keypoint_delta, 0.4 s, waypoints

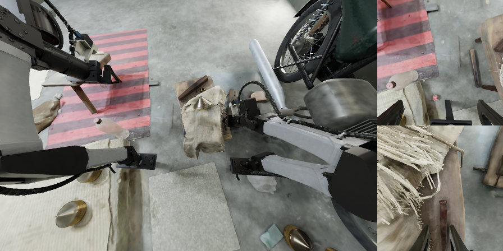R 211 577 277, -29 86 42, 96 27 9, 27. L -338 301 329, 0 88 47, 100 1 -3, 93. Camera 884, -2 92 40, 100 3 0

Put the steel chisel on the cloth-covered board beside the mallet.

R500511495509508493500504491 L500500500
